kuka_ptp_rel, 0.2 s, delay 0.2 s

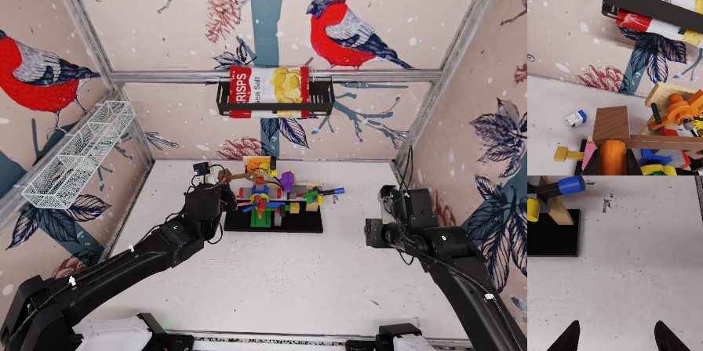R joints 8 54 59 -58 5 6, 249 -287 214, 60 0 -80, 0 -100 0, 59. L joints -37 70 49 5 -33 -25, 363 139 267, 97 -6 -24, 1 -96 27, 20. Camera -120 -6 802, 70 4 -72, 3 -100 -2

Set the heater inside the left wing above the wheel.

R: GRIP(60.0)
L: PTP_REL {A1 0.74, A2 0.66, A3 0.32, A4 0.42, A5 0.91, A6 0.18}
L: GRIP(6.4)
